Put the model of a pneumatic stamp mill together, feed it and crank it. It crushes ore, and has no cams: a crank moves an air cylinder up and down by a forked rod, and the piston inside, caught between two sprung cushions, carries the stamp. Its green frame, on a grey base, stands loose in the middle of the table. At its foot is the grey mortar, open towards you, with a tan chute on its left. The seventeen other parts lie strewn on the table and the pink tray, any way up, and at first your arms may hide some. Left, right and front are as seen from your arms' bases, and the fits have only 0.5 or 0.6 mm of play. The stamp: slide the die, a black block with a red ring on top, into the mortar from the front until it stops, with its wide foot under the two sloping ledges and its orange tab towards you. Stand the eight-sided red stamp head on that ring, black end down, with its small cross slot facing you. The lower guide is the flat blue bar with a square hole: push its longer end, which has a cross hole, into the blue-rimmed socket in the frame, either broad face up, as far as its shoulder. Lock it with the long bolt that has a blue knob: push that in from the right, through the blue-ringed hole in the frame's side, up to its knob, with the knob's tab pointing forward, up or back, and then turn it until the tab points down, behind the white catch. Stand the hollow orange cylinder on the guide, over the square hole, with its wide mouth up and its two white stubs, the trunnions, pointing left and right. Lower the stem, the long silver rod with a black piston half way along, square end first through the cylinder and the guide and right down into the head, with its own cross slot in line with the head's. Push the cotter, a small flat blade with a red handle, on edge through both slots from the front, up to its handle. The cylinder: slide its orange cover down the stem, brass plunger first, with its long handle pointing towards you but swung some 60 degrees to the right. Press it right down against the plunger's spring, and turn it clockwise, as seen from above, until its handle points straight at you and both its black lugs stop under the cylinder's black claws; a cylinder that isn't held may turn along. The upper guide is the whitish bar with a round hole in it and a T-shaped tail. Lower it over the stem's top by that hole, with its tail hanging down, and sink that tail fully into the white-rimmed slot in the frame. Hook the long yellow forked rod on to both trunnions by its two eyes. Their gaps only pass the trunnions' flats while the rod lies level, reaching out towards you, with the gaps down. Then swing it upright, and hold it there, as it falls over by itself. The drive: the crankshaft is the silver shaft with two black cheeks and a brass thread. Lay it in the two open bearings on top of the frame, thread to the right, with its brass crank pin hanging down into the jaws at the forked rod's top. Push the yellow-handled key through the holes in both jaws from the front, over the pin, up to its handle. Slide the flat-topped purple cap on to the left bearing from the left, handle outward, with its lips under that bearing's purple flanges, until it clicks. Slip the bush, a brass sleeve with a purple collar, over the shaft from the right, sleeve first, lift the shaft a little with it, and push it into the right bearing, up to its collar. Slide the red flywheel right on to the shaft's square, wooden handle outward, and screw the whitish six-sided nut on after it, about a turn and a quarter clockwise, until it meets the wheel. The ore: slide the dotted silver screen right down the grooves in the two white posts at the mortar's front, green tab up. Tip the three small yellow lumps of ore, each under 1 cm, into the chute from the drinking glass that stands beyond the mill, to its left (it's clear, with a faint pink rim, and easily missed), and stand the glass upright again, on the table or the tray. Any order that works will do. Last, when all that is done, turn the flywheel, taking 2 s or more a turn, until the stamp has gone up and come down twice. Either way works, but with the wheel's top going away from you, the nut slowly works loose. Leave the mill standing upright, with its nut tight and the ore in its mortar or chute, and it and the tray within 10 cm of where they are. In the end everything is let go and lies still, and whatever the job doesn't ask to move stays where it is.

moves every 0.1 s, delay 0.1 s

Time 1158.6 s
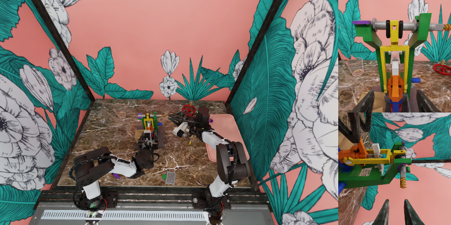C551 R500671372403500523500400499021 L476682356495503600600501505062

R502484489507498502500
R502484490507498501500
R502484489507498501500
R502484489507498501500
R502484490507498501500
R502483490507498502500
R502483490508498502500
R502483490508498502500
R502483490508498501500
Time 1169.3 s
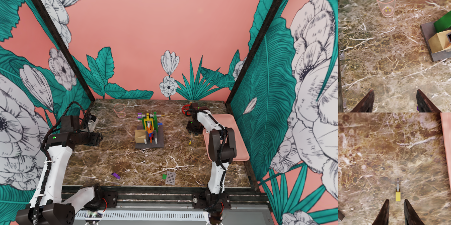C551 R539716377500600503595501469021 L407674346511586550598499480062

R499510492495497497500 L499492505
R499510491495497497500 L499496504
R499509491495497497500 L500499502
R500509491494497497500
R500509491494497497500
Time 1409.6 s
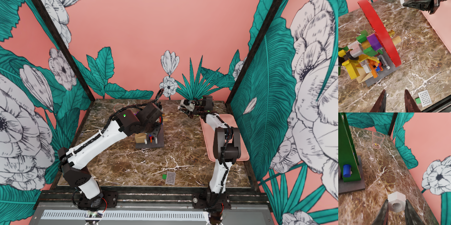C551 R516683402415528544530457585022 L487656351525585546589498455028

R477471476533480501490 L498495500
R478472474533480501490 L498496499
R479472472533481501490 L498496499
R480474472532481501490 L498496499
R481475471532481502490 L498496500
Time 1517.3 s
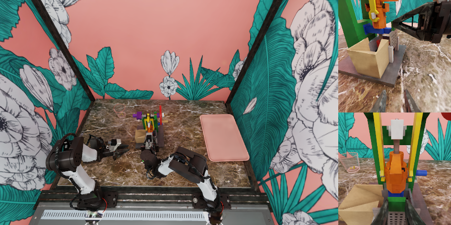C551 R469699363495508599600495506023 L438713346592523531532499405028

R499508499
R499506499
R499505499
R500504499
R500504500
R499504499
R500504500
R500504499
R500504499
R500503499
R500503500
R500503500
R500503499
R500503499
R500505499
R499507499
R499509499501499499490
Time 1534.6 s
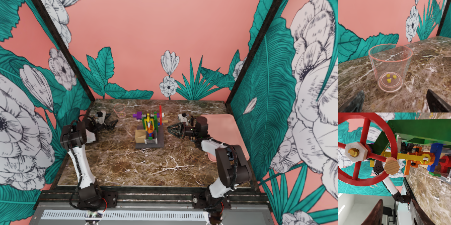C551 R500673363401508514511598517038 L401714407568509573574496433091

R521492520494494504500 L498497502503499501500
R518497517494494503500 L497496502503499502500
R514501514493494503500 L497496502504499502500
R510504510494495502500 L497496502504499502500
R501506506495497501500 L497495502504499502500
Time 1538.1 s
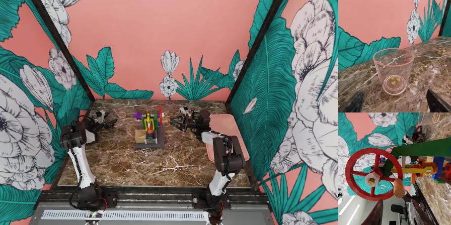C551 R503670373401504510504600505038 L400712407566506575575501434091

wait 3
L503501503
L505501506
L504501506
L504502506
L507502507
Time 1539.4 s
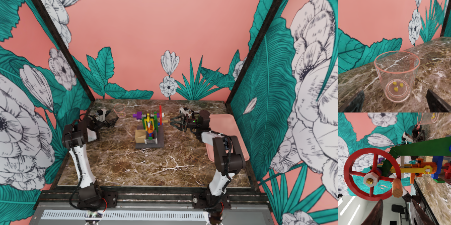C551 R503671373401504510504600505038 L401712411566505575575502434091

L504503502
L503502501
L503502501
L503502501
L503501501
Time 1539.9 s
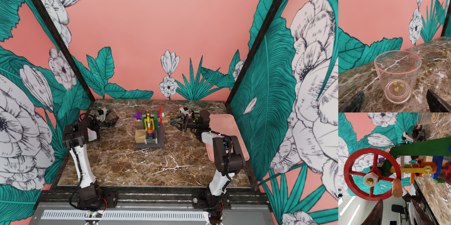C551 R503671373401504510504600505038 L401713412565506575575502434091

L503501501
L503501501
L503501501
L503501500
L503501500
L503501500
L503501500
L506501503
L508501507
L512501511
L513501513
L512501514
L511502513
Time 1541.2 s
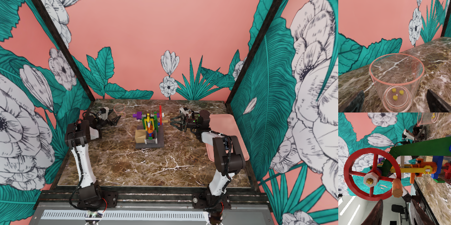C551 R503671373401504510504600505038 L405712415566506575575502434091

L507502510
L506502508
L505502507
L505501508
L506500508
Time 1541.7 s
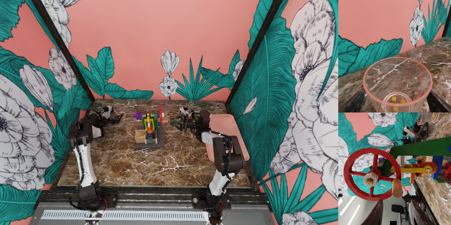C551 R503671373401504510504600505038 L408713419566506575575501434091

L506500507
L506500506
L504501504
L502501503
hold
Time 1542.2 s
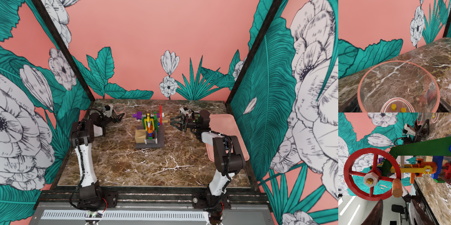C551 R503671373401504510504600505038 L410713421566506575575501434091

hold
hold
hold
L501500500500500500494
L501500500500500500494
L501500500500500500488
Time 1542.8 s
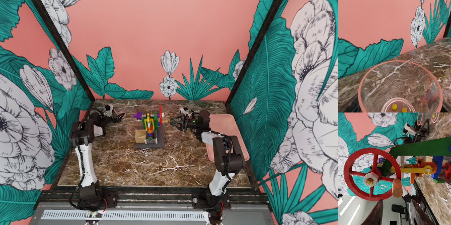C551 R503671373401504510504600505038 L410713421566506575575501434088

L501500500500500500488
L501500500500500500488
L500500500500500500488
L500500500500500500494
L500500500500500500494
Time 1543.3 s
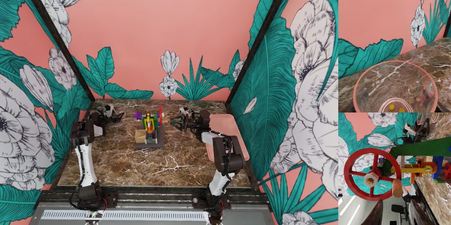C551 R503671373401504510504600505038 L410713421566506575575501434079

L500500500500500500494
L500500500500500500504
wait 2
L501487499501500500500
L501473498502500501500
L502467495501500501500
L502462493500500502500
L509460480502502508500
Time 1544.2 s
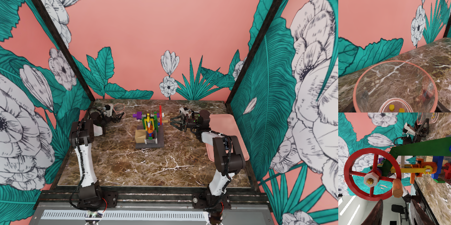C551 R503671373401504510504600505038 L410713421566508575575499434079

L515461470505505513500
L515468472506505513500
L516473469508504517500
L516478464508503521500
L513482468507502518500
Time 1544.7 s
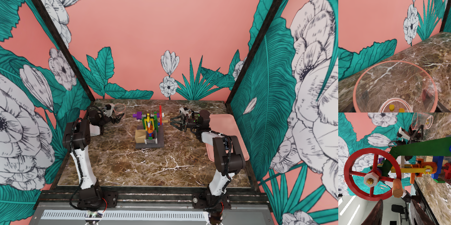C551 R503671373401504510504600505038 L415705412566517573574506433079

L514477468509504519500
L515478467509505520500
L515483465507505519500
L517481462507506520500
L518482461508506521500
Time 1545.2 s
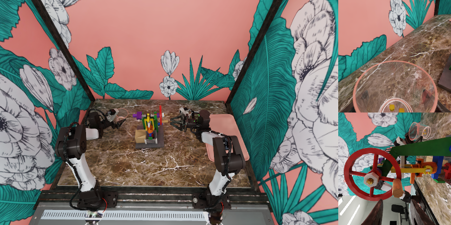C551 R503671373401504510504600505038 L421702400564528571567524430079

L516486463506505519500
L516487461507506520500
L516488460506506521500
L513490464505505518500
L514488463505505519500
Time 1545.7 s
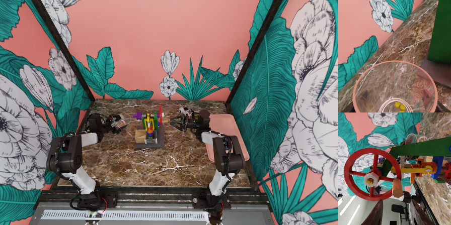C551 R503671373401504510504600505038 L428698386561540569555541427079

L514490460505505520500
L510494466504504516500
L510493468504504515500
L509495471503504515500
L513495483505503513500
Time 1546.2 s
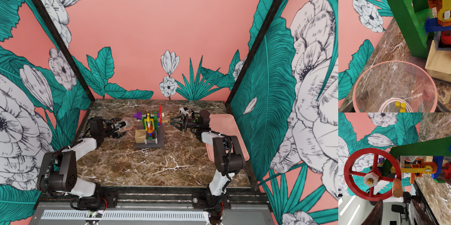C551 R503671373401504510504600505038 L434695375555549567541554427079

L516492497508503510500
L510495505508502506500
L503501504506501503500
L500503503505500501500
L500504501505500500500
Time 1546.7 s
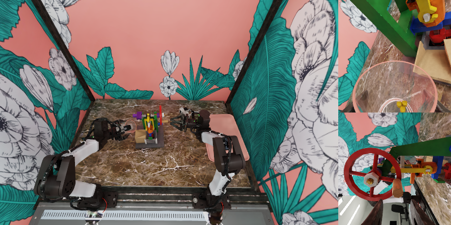C551 R503671373401504510504600505038 L439697372552554566533559426079

L501505498505501500500
L501504497505501499500
L502502498505501499500
L502498499505501499500
L502492501506502499500
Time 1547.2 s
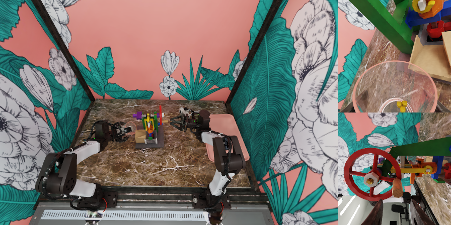C551 R503671373401504510504600505038 L438701371551555566533558426079

L502486502506502498500
L502486502506502498500
L502487501506502498500
L502486501506502498500
L502486501506503498500
L502487501506503498500
L503487501506503498500
L504486501506503498500
L504486501506503498500
L503487501506503498500
L503486501506503498500
L503486501506503498500
L503487501506503498500
L503486501506503498500
L503487501506503498500
L503487501506503498500
L503487501506503498500
L503486501506503498500
L503486501506503498500
L504487501506503498500
L504487501505503498500
L503488501505503498500
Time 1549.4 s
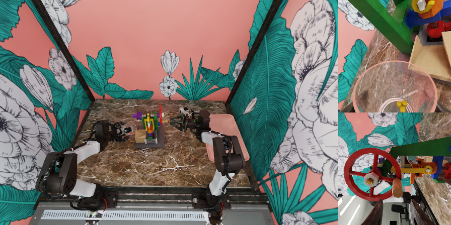C551 R503671373401504510504600505038 L438701371552554566533559426079

L503488501505502498500
L503488501505502499500
L503488501505502499500
L502488501505502499500
L502488501505502499500
L502488501505502499500
L502488501505502499500
L502488501505502499500
L502488501505502499500
L502488501505502498500
L502489501505502499500
L501491500504501499500
L501495500
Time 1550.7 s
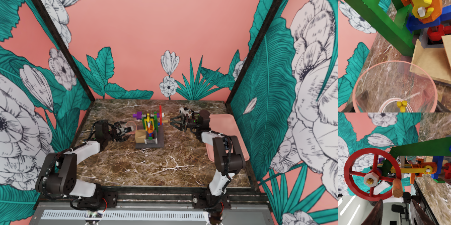C551 R503671373401504510504600505038 L439700372553552567533561427079

L501496499
L501497499
L500498499
L500498499
L500497499
L501497500501501501500
L501496500503501505500
L502496500504501509500
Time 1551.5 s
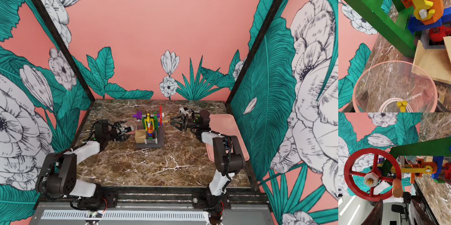C551 R503671373401504510504600505038 L439699372554551568532562428079

L500496500504499512500
L500496500503499513500
L497497502503498512500
L496497503502497511500
L495499502501497509500
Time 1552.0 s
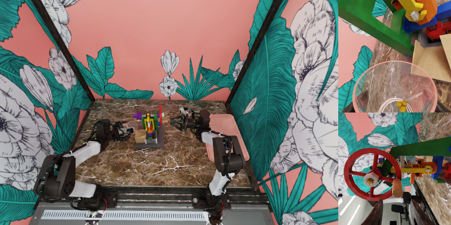C551 R503671373401504510504600505038 L441698371550553569523569431079

L496498501501497507500
L496497502501497505500
L496497502500497503500
L497497502500498502500
L497497502
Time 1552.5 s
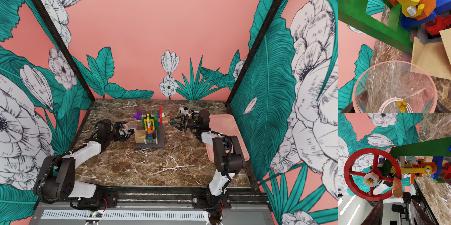C551 R503671373401504510504600505038 L440699371546555570520570432079

L497497502
L497496502
L497496502
L497497502
L497496502
L497496502
L497496502
L497496502
L497496502
L497496502
L498498501
hold
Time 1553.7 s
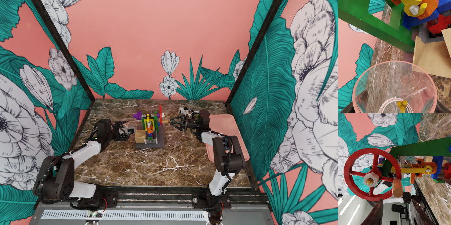C551 R503671373401504510504600505038 L440698372545555570519571432079

hold
hold
hold
L500500500500499503500
L501500500501499505500
L502498499503500511500
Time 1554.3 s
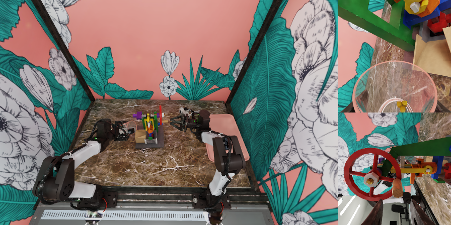C551 R503671373401504510504600505038 L440698372543556571519571432079

L502497500505500516500
L502496500506499521500
L501497500507498524500
L499499500507498525500
L497500500507497525500
